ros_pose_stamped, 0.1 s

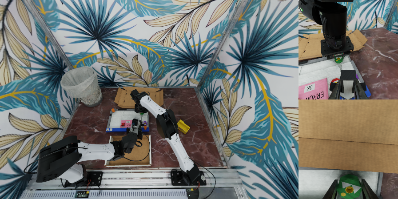R 448 -16 25, 21 0 -98, 0 -100 0, 37. L 289 -9 127, 92 -30 -26, -31 -95 0, 20. Camera -38 -64 798, 62 -1 -78, -1 -100 1
right_pose: {position: {x: 0.4480, y: -0.0162, z: 0.0245}, orientation: {x: 0.995, y: 0.000, z: 0.104, w: 0.001}}
right_gripper: {position: 0.0368}
left_pose: {position: {x: 0.2888, y: -0.0088, z: 0.1266}, orientation: {x: 0.784, y: -0.127, z: 0.600, w: 0.096}}
left_gripper: {position: 0.0196}

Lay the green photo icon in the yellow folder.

right_pose: {position: {x: 0.4451, y: -0.0160, z: 0.0468}, orientation: {x: 0.995, y: 0.011, z: 0.102, w: 0.001}}
right_gripper: {position: 0.0319}
left_pose: {position: {x: 0.2886, y: -0.0088, z: 0.1398}, orientation: {x: 0.784, y: -0.127, z: 0.600, w: 0.096}}
left_gripper: {position: 0.0144}
